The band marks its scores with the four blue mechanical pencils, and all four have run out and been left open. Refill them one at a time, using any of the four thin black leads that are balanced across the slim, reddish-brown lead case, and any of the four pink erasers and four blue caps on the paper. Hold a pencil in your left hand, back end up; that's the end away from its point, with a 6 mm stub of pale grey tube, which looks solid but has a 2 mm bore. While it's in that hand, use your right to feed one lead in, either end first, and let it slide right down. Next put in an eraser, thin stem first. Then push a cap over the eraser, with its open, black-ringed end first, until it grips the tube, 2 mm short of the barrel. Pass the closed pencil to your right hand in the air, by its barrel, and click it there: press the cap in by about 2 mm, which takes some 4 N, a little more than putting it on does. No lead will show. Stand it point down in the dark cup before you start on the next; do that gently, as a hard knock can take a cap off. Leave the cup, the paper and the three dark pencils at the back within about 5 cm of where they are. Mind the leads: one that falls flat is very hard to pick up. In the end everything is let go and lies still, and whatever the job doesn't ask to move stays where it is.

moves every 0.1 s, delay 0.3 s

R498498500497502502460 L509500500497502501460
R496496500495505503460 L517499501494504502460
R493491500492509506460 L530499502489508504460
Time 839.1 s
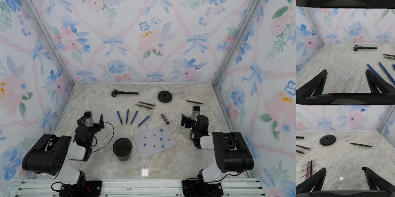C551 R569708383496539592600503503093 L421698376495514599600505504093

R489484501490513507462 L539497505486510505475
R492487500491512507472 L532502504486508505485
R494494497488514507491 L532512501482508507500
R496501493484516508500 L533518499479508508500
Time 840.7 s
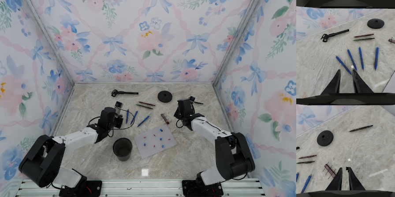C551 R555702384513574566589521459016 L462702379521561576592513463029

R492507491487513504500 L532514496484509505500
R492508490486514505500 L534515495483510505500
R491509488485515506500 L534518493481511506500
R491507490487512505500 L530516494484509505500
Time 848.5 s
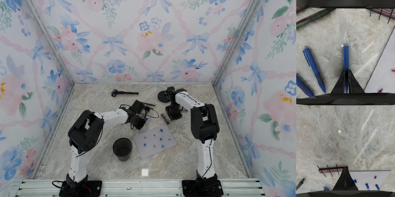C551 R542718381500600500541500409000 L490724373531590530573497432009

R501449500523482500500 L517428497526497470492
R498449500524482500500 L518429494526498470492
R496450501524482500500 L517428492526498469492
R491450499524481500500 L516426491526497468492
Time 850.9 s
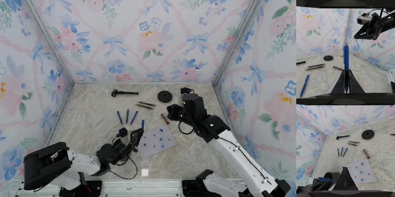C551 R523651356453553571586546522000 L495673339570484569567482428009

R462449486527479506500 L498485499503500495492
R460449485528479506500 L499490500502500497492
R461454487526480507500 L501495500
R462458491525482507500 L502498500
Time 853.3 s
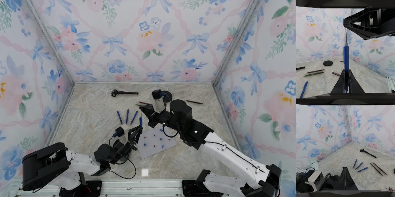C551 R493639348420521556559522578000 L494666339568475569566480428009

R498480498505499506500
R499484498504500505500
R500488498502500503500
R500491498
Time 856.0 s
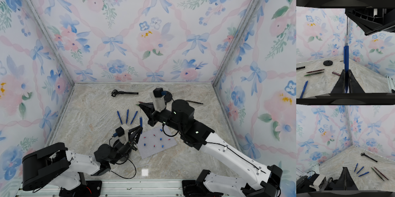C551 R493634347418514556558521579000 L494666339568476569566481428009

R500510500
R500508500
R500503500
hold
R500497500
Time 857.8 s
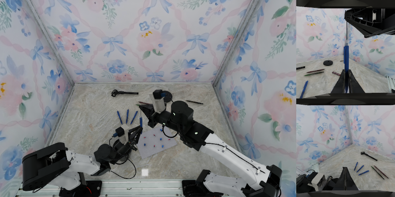C551 R493637347419515556558521579000 L494667339568476569566481428009

R500507500499500499500
R500506500
R500503500
R500502500
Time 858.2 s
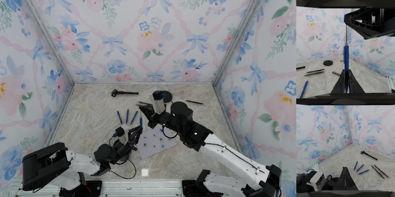C551 R493639347419516556558521578000 L494667339568476569566481428009

R500502500
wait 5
R500504500
R500506499
R500509498
R500511498
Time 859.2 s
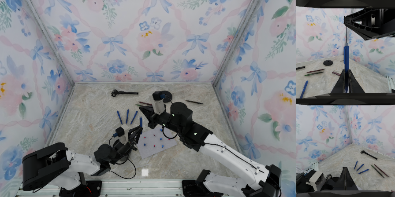C551 R493639347419517556558522578000 L494667339568476569566481428009

R500508498
R500505498
hold
hold
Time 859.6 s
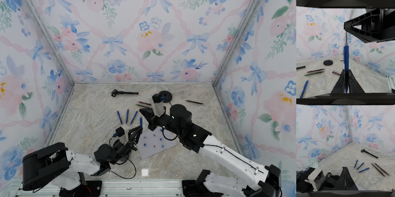C551 R493643346419518555558522578000 L494667339568476569566481428009

R500498501500500500518
R500498501500500500518
R500498501500500500510
R500498501
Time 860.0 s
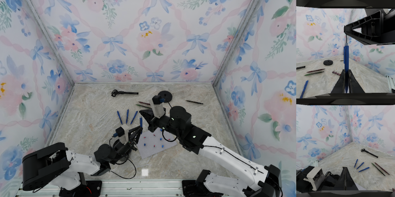C551 R493644345419518555558522578007 L494667339568476569566481428009

R500498501
R500498501
R503497498500499499500
R506497496500498497500
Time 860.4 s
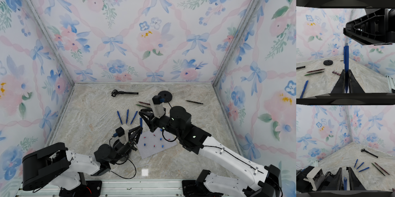C551 R493644345419518555558522578017 L494667339568476569566481428009

R515496492500495493500
R521495487501492490500
R532501485501489484500
R537511481501485480500
R527517482499487482500
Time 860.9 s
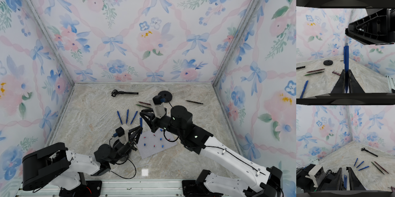C551 R496643344418521554557520579017 L494667339568476569566481428009

R525528482497484480500
R526534483497482478500
R522528486497485482500
R522532487497484482500
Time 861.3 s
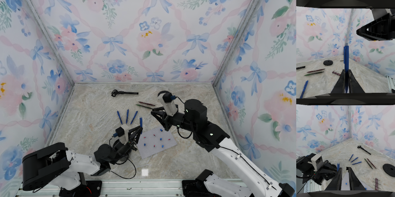C551 R507643342418532548553510584017 L494667339568476569566481428009

R522537486497481481500
R518531489497484484500
R519534491497484483500
R519536490497482482500
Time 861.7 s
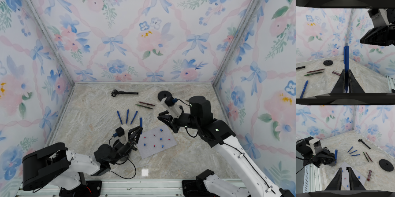C551 R517651342422549539545500589017 L494667339568476569566481428009

R515529490498484486500
R518534493497484485500
R517536491497483484500
R514529493497485487500
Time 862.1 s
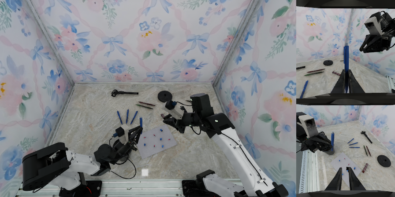C551 R522660343427561531535495593017 L494667339568476569566481428009

R515533494497485485500
R517536496498485483500
R515530497498488486500
R516535497497487484500
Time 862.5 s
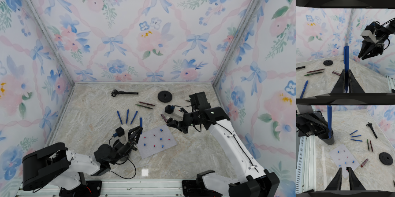C551 R526669343433571521522492597017 L494667339568476569566481428009

R517538498498486482500
R514533497497489485500
R514537497496488483500
R514542496496487481500
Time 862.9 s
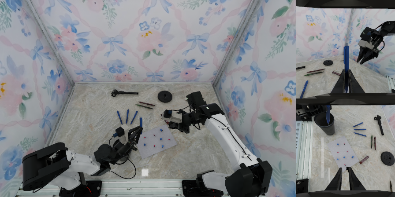C551 R530678345443581515509488599017 L494667339568476569566481428009

R512537494495489484500
R511542494495487483500
R511545495495486481500
R508539494495488484500
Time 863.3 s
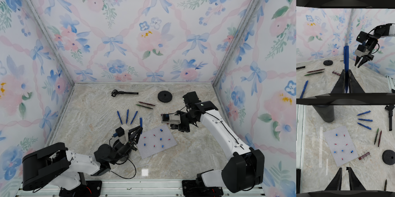C551 R534689348457590510496487599017 L494667339568476569566481428009

R508543493495488483500
R508542494496488482500
R507537493495489484500
R506537492495490484500
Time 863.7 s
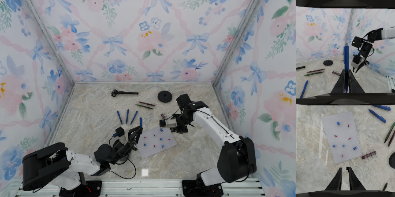C551 R535698350469595507485488598017 L494667339568476569566481428009

R506533491495491485500
R505532490495491486500
R506530489494492487500
R507524488494494490500
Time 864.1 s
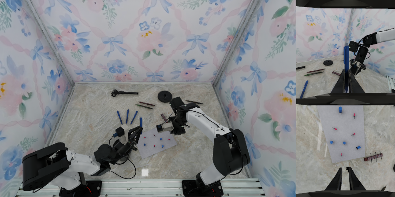C551 R535707351482598505475490596017 L494667339568476569566481428009

R506520487494495491500
R505518486493495492500
R505519485493495492500
R505519485492495492500
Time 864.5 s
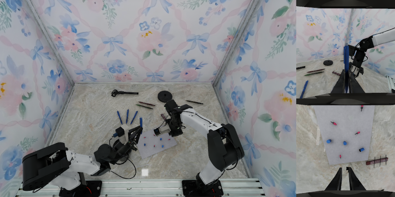C551 R535713352491599506469492595017 L494667339568476569566481428009

R506519484492495492500
R506519484492495492500
R506515484493496493500
R507512483493497494500
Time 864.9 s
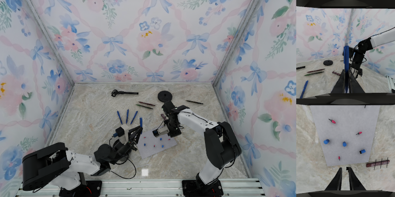C551 R534716353495600506466492594017 L494667339568476569566481428009

R507510483492497495500
R507510483492498495500
R507510482491498496500
R507510482492498496500
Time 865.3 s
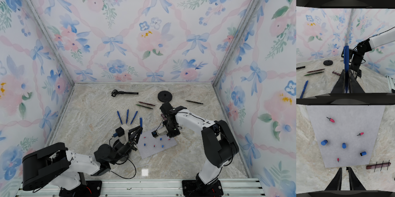C551 R534717353497600507464493593017 L494667339568476569566481428009

R507509483492498496500
R505506486494498497500
R503502492496499499500
R502500496
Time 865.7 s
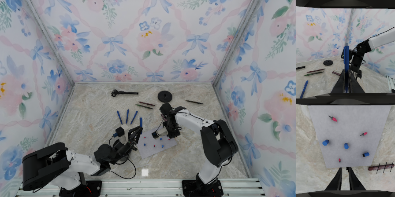C551 R535719351500600503463497593017 L494667339568476569566481428009

hold
hold
hold
hold
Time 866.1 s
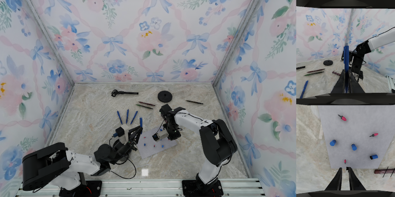C551 R536720349501600500462501592017 L494667339568476569566481428009

R497503500
R494506498
R494510499501499500500
R494511501
R494509503
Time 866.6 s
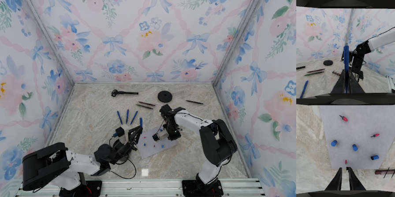C551 R536720348501600499462502592017 L494667339568476569566481428009

R495508504
R496508504
R496509504
R496509504
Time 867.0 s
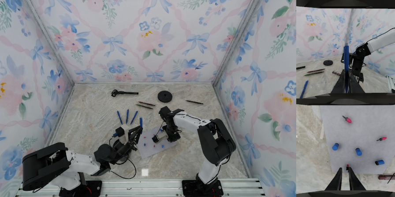C551 R535724347502600498460502592017 L494667339568476569566481428009

R496507504
R496506504
R496504504
R496503504
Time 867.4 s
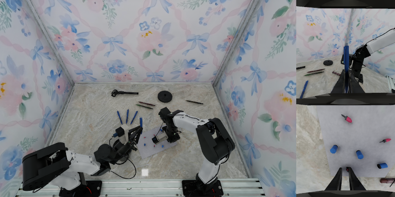C551 R535726347502600498460502592017 L494667339568476569566481428009

R497502503
R497502503
R497502503
R497502503
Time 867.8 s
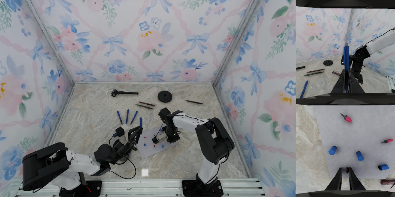C551 R535726347501600499460502592017 L494667339568476569566481428009

R497502503
R498502502
R498501502
R499502501
R499501501
R499501501
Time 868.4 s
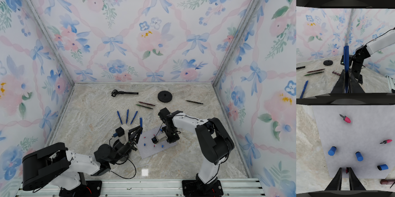C551 R535726347502600499461501592017 L494667339568476569566481428009

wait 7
R499500501
R499500501500500501482
R499500501500500501482
hold
R502500497
R502500497
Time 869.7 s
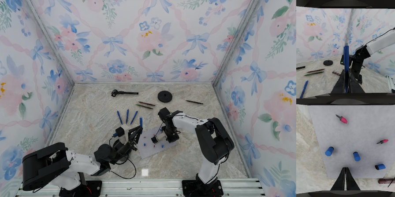C551 R534726348501600501461499592004 L494667339568476569566481428009

R502500497
R501500498
R501500498
R501493498
R501486498
R503476498499503504497
R504466500500506509497
R503453502502509515497
R503441505503512519497
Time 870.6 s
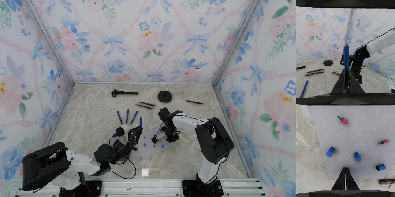C551 R534726347500600498461502592004 L494667339568476569566481428009

R500437504504513522497
R498437501503514523497
R496439496501514523497
R494439495501514523497
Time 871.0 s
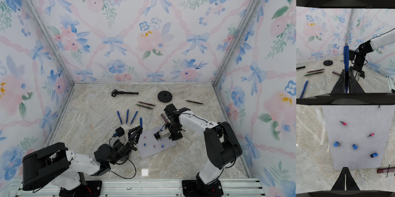C551 R536714348485599499471497596004 L494667339568476569566481428009

R491438495501514523497
R489438495502514524497
R488437495502515524497
R487437495502515524497
